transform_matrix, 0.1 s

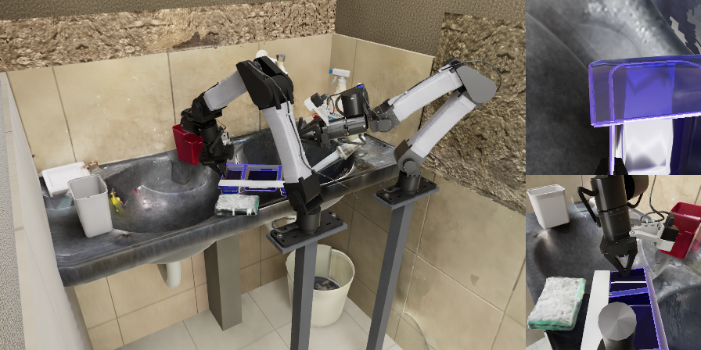R 196 91 185, 56 79 -25, 82 -57 1, 8. L 352 267 39, 7 -26 -96, -62 -77 16, 2. Camera -682 735 663, 75 -45 -49, -51 -86 0
right matrix: 0.141 0.818 0.557 0.196 0.212 -0.575 0.790 0.091 0.967 0.007 -0.255 0.185; gripper: 0.008
left matrix: 0.778 -0.624 0.072 0.352 -0.590 -0.766 -0.256 0.267 0.215 0.157 -0.964 0.039; gripper: 0.002

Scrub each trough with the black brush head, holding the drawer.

right matrix: 0.143 0.816 0.560 0.195 0.214 -0.577 0.788 0.091 0.966 0.007 -0.257 0.176; gripper: 0.000
left matrix: 0.779 -0.623 0.072 0.351 -0.590 -0.766 -0.256 0.267 0.214 0.157 -0.964 0.039; gripper: 0.000
